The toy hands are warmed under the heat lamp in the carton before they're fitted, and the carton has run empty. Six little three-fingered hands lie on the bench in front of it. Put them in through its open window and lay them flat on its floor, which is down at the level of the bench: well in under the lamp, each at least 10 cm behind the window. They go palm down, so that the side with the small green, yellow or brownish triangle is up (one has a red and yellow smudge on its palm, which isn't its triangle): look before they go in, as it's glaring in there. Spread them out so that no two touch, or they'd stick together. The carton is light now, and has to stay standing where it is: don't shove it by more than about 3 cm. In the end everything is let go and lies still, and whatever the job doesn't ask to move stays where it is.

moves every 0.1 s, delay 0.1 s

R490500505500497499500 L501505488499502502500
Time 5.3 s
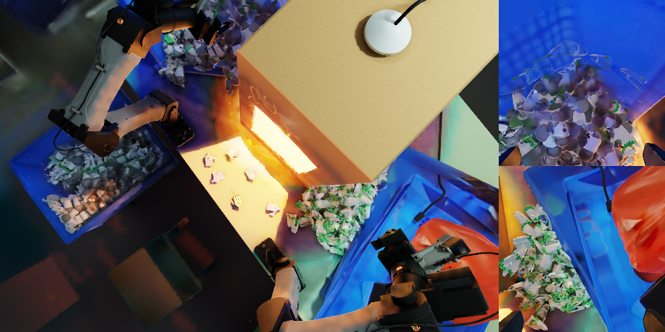C585 R589664218540588527558498418092 L484666363568556548558499419092

R479499511500494499500 L502511475499504503500
R470498515501492497500 L502517465498506505500
R466494514503492496500 L500518462498506505500
R469493511503494496500 L499516468498505505500
R469495511503493496500 L497518469497504505500
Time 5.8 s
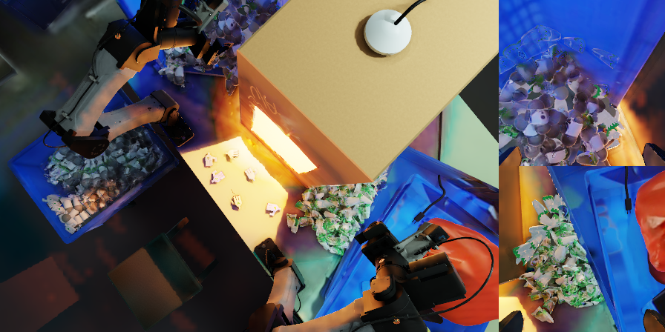C585 R579665224537587531566498425092 L485670350570559540550501413092

R467498511503492497500 L495521467497505506500
R472498508503494497500 L495518472498504504500
R472496508504493496500 L493518474498504504500
R469498508504492496500 L492520471498505505500
R475498506503494497500 L493517477498503504500
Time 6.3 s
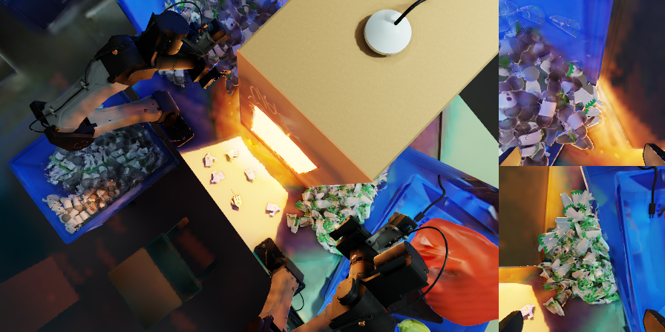C585 R566665228535586538576498435092 L484677336569565530539501408092

R475497505504494497500 L492517478498504504500
R473499506504493497500 L489520476497504505500
R480499504504495498500 L491516481498503504500
R480497503505495498500 L491515482498504504500
R477498504505493497500 L489519479498505505500
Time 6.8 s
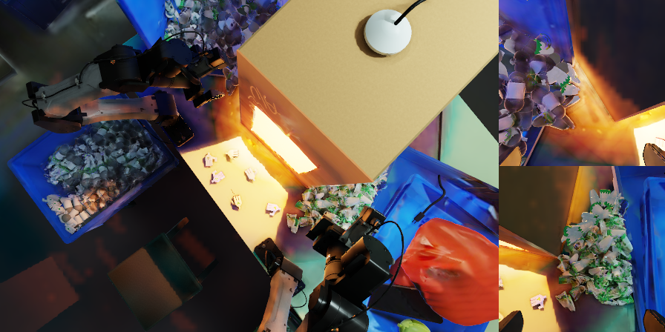C585 R555666231532584545584498445092 L481684325568570520528501404092

R471500505505489498500 L487524473497508506500
R471499504505490498500 L486524474497508505500
R473499505506490498500 L487524477497507505495
R475500505506491498500 L488524478498506506495
R476500504505491499500 L491526477498506507491
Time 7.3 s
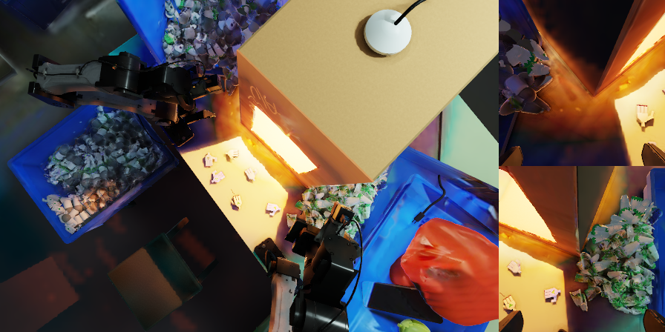C585 R542667233524581554593498462092 L476694312564577506510499401089

R476500504505491499500 L493527476498505507494
R479499504506492499500 L499528476498502508491
R481500504505494499500 L505529475499500510494
R486499503505496499500 L509527477500498509500
R485499503505495500500 L511528477501497509494
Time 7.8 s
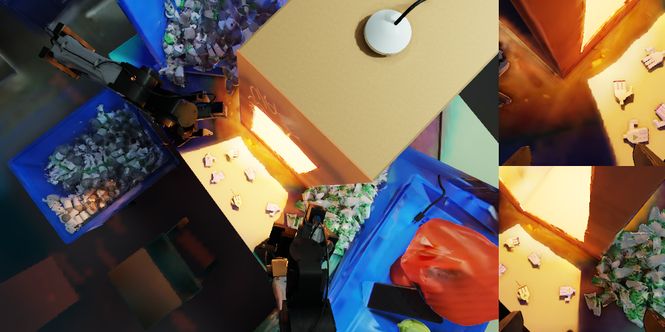C585 R531668235515578561598499478092 L474705300554584496497497400077

R484498502505494500500 L513528476501497508495
R486498502505495500500 L511524482502497507500
R485498502505495500500 L509526482502496508495
R483499502505494500500 L510526479502496507495
R486499502505495500500 L508523482502497506500
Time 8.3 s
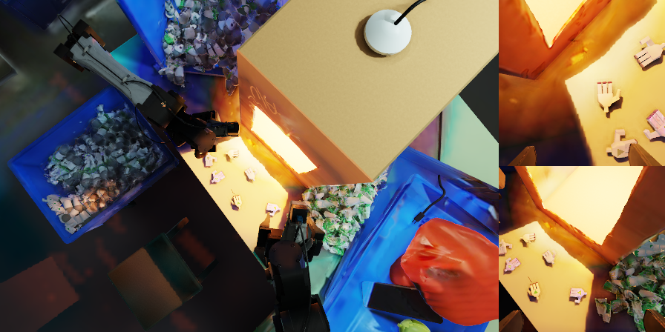C585 R523669236507576565600499490092 L480715290545589497498498400069

R488498502505497500500 L505523486502496506500
R490497501504497500500 L505520487501496504500
R490497501504498500500 L505518486500497503500
R492497501504498501500 L503517488501498504500
R495498502504500501500 L501513492501498503500
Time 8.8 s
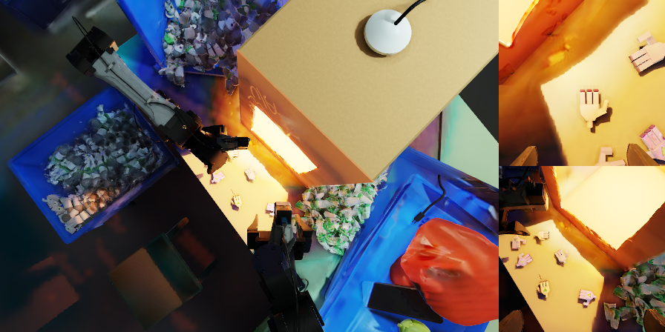C585 R517670236501574567600499499092 L483724284538593500501500400068

R497497501504500501500 L501510492
R496497501503499500500 L502507492
R496496501504499500500 L501508492500499501500
R496497501503499501500 L501509494
R496497501503499501500 L501509493500499502500
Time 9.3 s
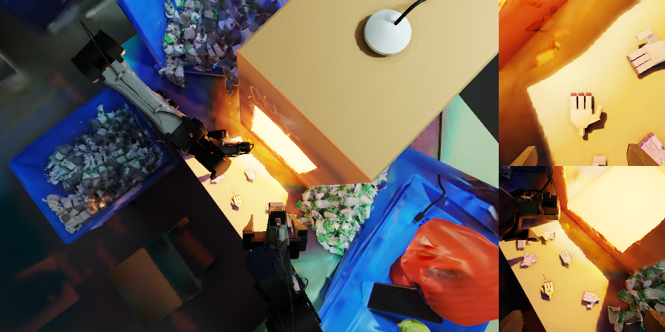C585 R514670236499573568600499502092 L484728281536593501502501400068

R495497501503499501500 L501509493
R496497501503499501500 L500507494
R499497501503500501500 L500504495
R500497501503501501500 L499502496
R501496500503501500500 L499502496
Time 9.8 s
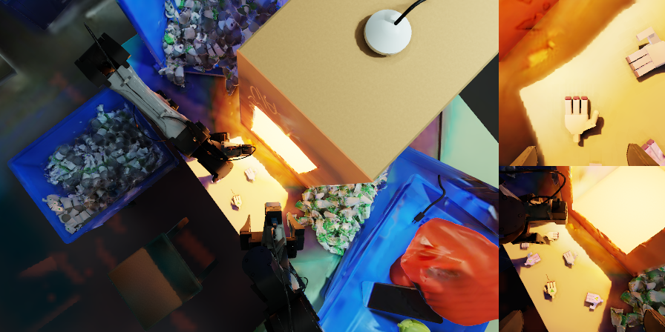C585 R513670236498573569600499505092 L484730280535594502503501400068

R501496500 L499502496
R501496501503501501500 L499502497
R501497501 L499501497
L499501498
hold
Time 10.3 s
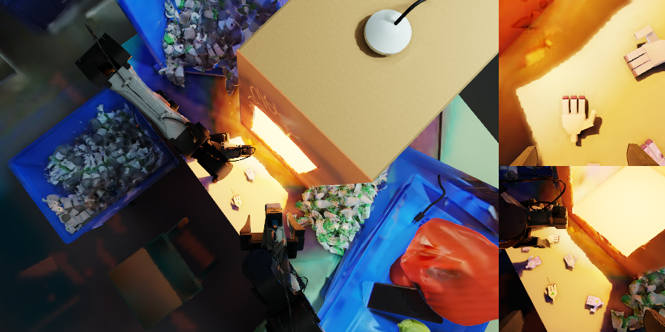C585 R513669236497571570600499504092 L484730279534594502503501400068

hold
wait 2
L503505501
L506509502
L506514505
L505516507502500502500
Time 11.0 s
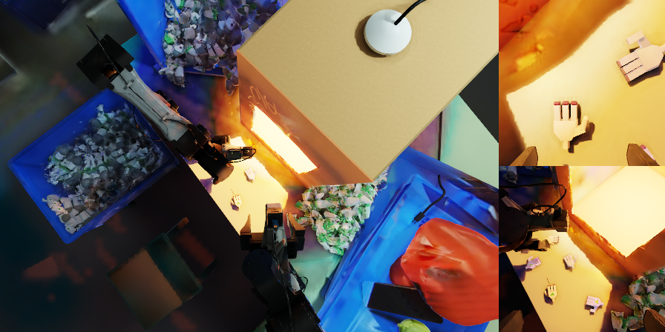C585 R513669236498571571600500504092 L485731277536593500503499400068

L505515508502500502500
L504514507502501502500
L503511507
L502510507
L502510507
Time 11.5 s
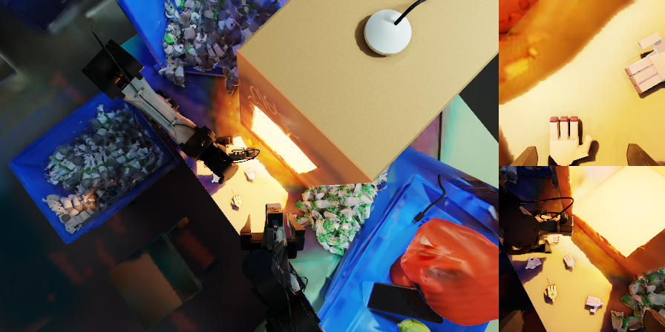C585 R513669236498571571600500504092 L487737278535594500502499400068

L502509506
L501509507
L501509506
L501507507
L500505507
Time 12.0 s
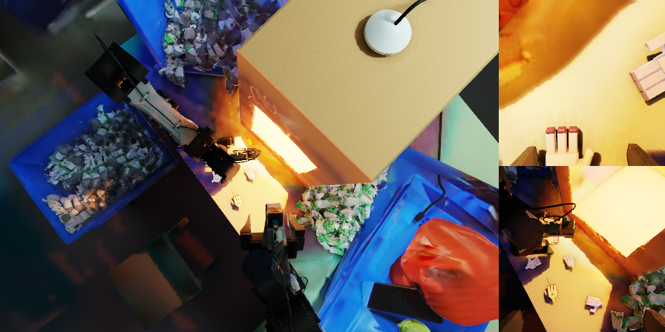C585 R513669236498571571600500504092 L488739278534594500502500400068

L501502506
L500502506
L501502506
L501502506
L500502505
L500501503
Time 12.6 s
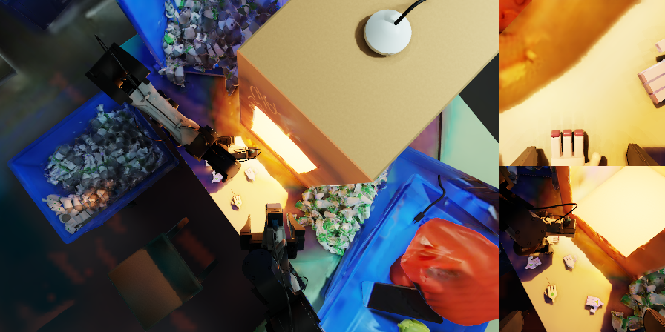C585 R513669236498571571600500504092 L488740279534594501502500400068

L499501502
L499501502
L499501502
L499501502
L499501502
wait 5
L499501501501499500495
L499501501501499500495
L499500501501499500490
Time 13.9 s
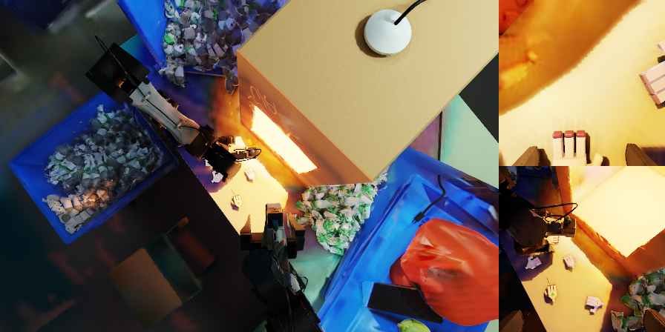C585 R513669236498571571600500504092 L488740279534594501502501400065

L499500501501500500490
L499500501501500500490
L499500500500500500490
L499500500500500500490
L499500500500500500490
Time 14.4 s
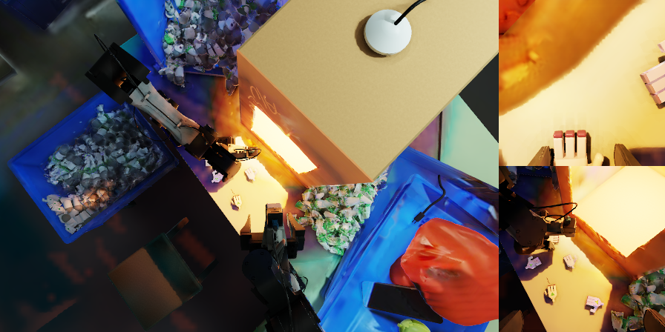C585 R513669236498571571600500504092 L488740279534594501502501400047

L499500500500500501490
L499501500500500501490
L500500500500500500490
L500500500500500500490
L500500500500500500490
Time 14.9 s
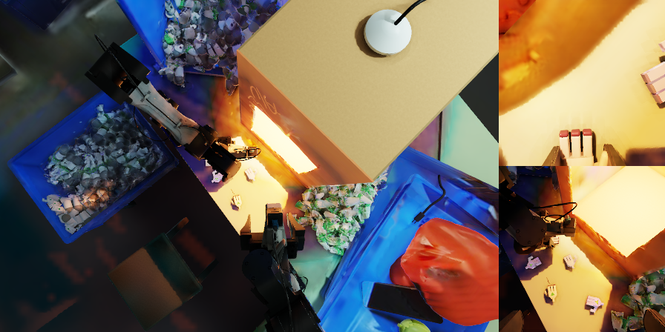C585 R513669236497571571600500504092 L488740279534594501502501400033

L500500500500500500495
R498498503501502503500 L500496500500500500495
R496497505503504505500 L500491500500500500495
R495496509504507509500 L504478497499500498505
R494496510505509511500 L509467494497501496500
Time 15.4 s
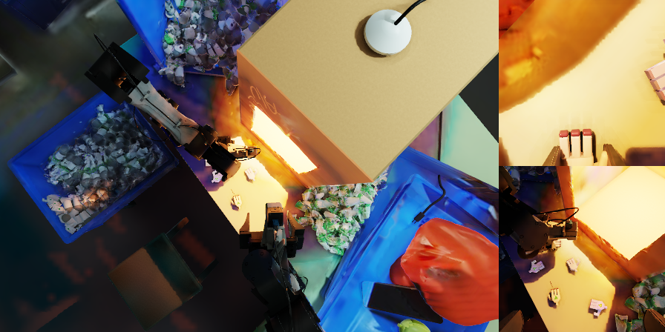C585 R512668238496569572600503502092 L487740281532595503502503400032

R494494512506510513500 L526461483490502487500
R495494512506511514500 L541458473483504478500
R496494512506512514500 L543460473482505476500
R496494512506512514500 L538463477484506477500
R496494512507512515500 L531467481486507479500
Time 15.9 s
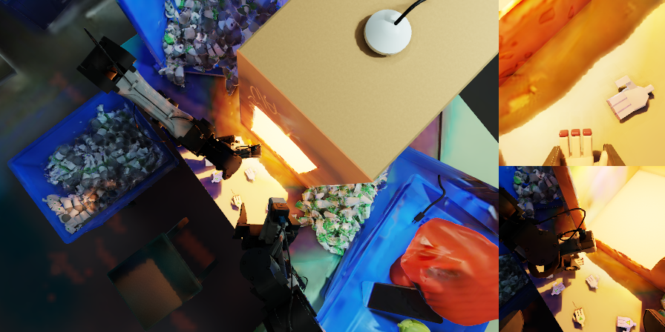C585 R508666243492561579597522493092 L496730276548587491500489401032

R497494512507512515500 L527468484487507479500
R498494512506513515500 L525465486488507478500
R498493512506513515500 L524462487489508478500
R498494513506512515500 L521459489490508477500
R498495513505512515500 L519457490490508477500
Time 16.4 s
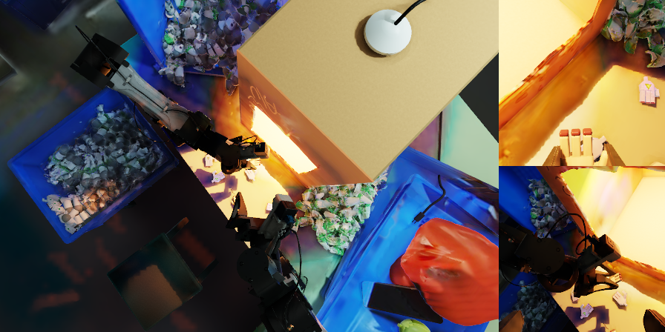C585 R505662249490550586589544485092 L507719270570567474489473404032

R498496513505512515500 L515456492491507476500
R498496513505512515500 L513454493492507476500
R499497513504512515500 L508454496493506476500
R499498513504512515500 L506452499493506475500
R499497513505511516495 L502451502494505474500
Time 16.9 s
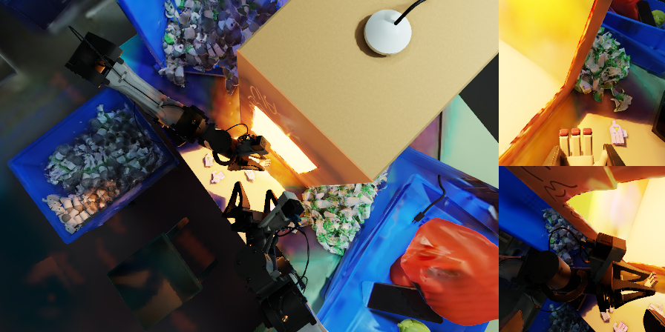C585 R503658254492539592574564479092 L514704269585538463475467409032

R499498512505511515495 L499452504495505474500
R500498512504511515495 L494452506496505474500
R500498512504511515500 L492452509496504474500
R500498512505511516500 L489451511497503473500
R500499512505511516500 L487452512497503473500
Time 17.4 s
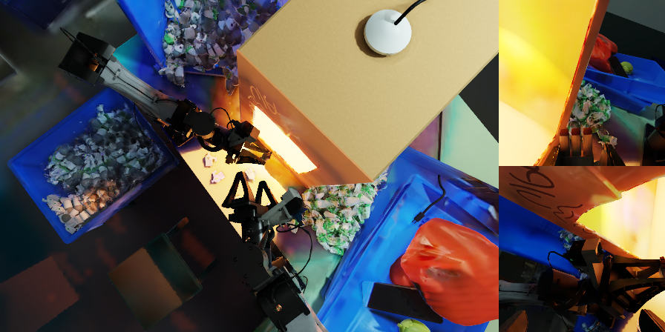C585 R502655259495528596555581479086 L513687273591504459462469413032

R501499511504511516495 L483453512498503473500
R501500511504511516495 L481453512499503473500
R501499511505510516500 L477453508499504473500
R502500510505510515500 L476454505500504474500
R502503507502508510500 L481467500501504481500
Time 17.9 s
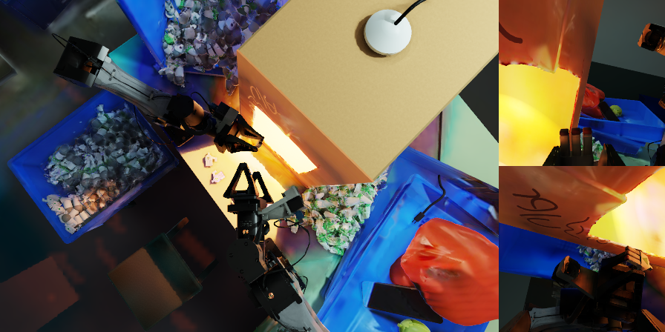C585 R501653264500519598533593482081 L507670279587470460453478415032

R502503505501506508500 L482470496501504484500
R502501504502506508500 L482472495501504484500
R501501504502505507500 L481470494501504484500
R501504504501505505500 L482474494501504486500
R500504503500504503500 L486479495501503489500
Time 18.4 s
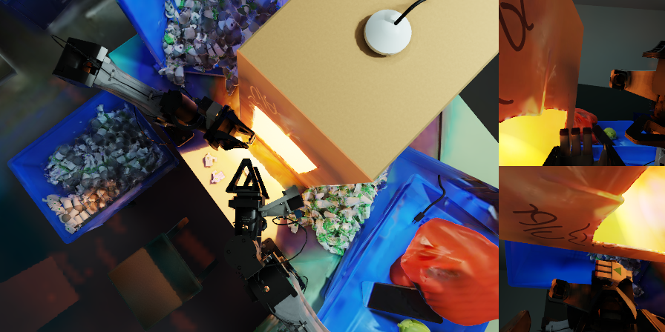C585 R502652266505515599520597484081 L502661279579455458448486416032

R500504503500503503500 L486479494501503489500
R500503503500503503500 L486480493501504489500
R500503503500503502500 L485480493501504489500
R500503503500503502500 L485480492501504489500
R500503503500503502500 L485481492501504490500
